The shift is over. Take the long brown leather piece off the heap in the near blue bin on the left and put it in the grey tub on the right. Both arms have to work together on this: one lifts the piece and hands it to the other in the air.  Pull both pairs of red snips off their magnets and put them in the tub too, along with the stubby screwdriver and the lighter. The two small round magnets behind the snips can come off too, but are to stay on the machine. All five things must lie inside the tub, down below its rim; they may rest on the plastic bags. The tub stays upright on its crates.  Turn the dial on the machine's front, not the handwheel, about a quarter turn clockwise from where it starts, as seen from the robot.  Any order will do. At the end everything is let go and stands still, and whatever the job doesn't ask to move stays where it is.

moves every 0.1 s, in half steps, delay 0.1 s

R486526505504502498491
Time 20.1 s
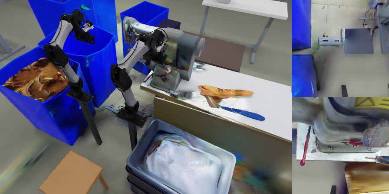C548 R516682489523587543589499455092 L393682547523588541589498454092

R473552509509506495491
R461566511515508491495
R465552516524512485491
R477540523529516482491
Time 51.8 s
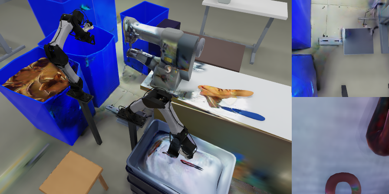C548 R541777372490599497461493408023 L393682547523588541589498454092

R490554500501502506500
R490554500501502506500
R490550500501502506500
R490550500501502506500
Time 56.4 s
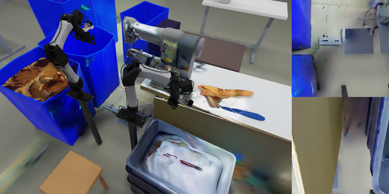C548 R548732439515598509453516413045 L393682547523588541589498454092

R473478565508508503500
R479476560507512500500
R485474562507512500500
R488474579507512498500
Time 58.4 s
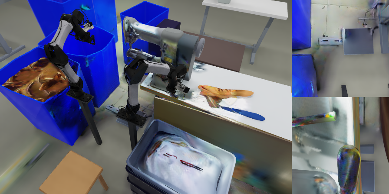C548 R552738475525595520449530420049 L393682547523588541589498454092

R492518497495502506500
R491514495495502506500
R489514494495502506500
R489514494495500506500
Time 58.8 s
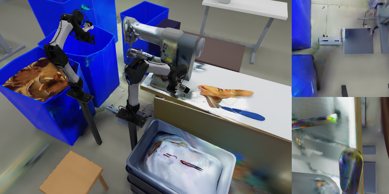C548 R553738475526595520449531420049 L393682547523588541589498454092

R489514494495500506500
R488514493494500505500
R489510494494500505500
R492506494
R494502495
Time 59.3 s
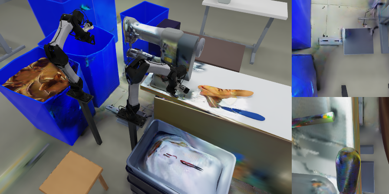C548 R552740475524595518449529419049 L393682547523588541589498454092

R495500496
R497498498
hold
hold
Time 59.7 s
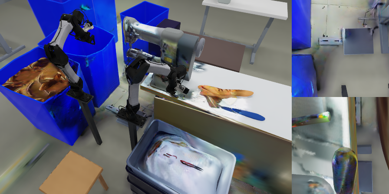C548 R551740475523596517448527419049 L393682547523588541589498454092

hold
R502496501
R503496502
R503496502
R503496502
R503496502
R503496502
R503496502
R503496502
R503496502
R503496502
R503498500
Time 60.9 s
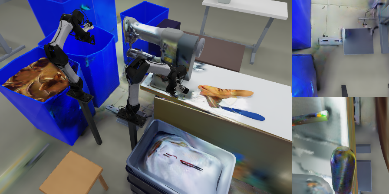C548 R551740475523596517448527419049 L393682547523588541589498454092

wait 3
R503522502
R506538505502498501500
R505552506
R505554506
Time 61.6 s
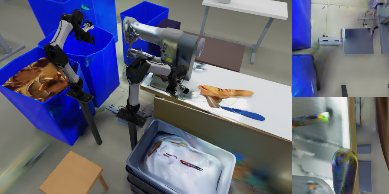C548 R552742475523596517448527419049 L393682547523588541589498454092

R504550505
R505540506
R504536508
R501532506
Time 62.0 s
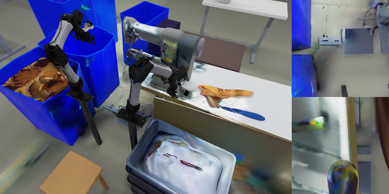C548 R554747476523596517448527419049 L393682547523588541589498454092

R499532504
R498532503
R496536505
R495532504
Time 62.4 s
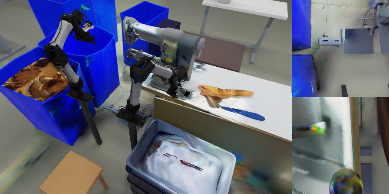C548 R555750477523596517448527419049 L393682547523588541589498454092

R493526502
R493520502
R492518501
R490518500
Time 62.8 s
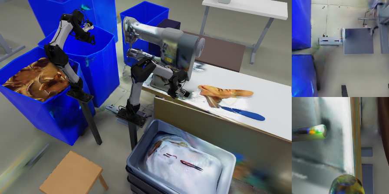C548 R555751477523596517448527419049 L393682547523588541589498454092

R490520500
R492516501
R495510504
R499502504
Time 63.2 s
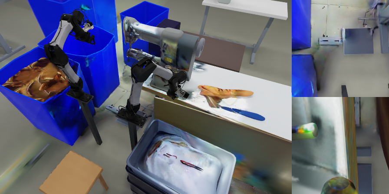C548 R554753476523596517448527419049 L393682547523588541589498454092

hold
hold
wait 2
R500500500500498500494
R500500500500498500494
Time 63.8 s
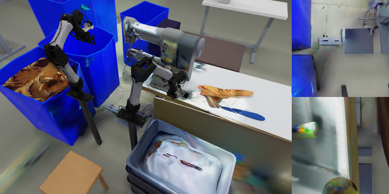C548 R554753477523596517448527419047 L393682547523588541589498454092

R500500500500498500488
R498500499498498499488
R498500499498498499488
R498500499498500499488
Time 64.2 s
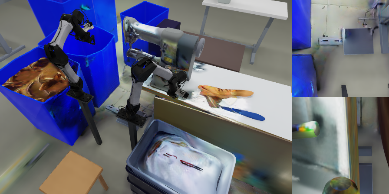C548 R554753477523596518449527419031 L393682547523588541589498454092

R500500500500500500488
R500500500500500500488
R498500499500500500494
R498500499500500500494
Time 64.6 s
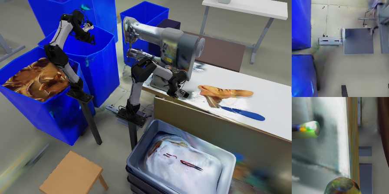C548 R554753477523596518449527419028 L393682547523588541589498454092

R491456488500500500494
R484412478500500500504
R477380447500498500500
R477354425
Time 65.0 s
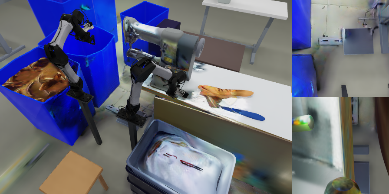C548 R551748475520596517449525417028 L393682547523588541589498454092

R492378406504498498500
R494418400
R496450406501494506500
R493466437501492506500
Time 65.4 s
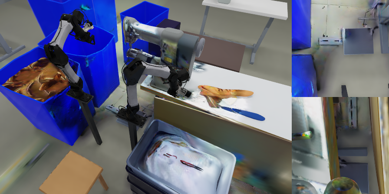C548 R552736459522596517448527419028 L393682547523588541589498454092

R507464442503492500500
R519464439502492497500
R530468422504494495500
R525472438502494497500
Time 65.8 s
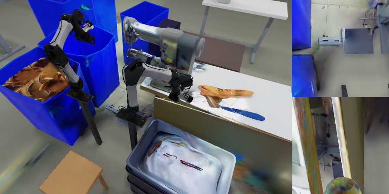C548 R554734448521596518448526419028 L393682547523588541589498454092

R524484443503492500500
R523490440503490502500
R530492428504492501500
R525488438
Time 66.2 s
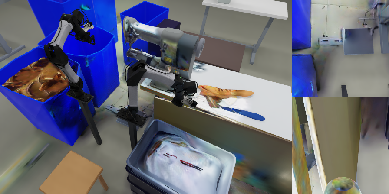C548 R558735437520596519449526418028 L393682547523588541589498454092

R525486441503494500500
R526486439503492500500
R533488427503492500500
R523490437
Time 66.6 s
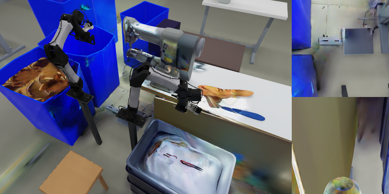C548 R563735427520596519450527417028 L393682547523588541589498454092

R521490440504494501500
R522490439504494501500
R530490425504496501500
R520492437
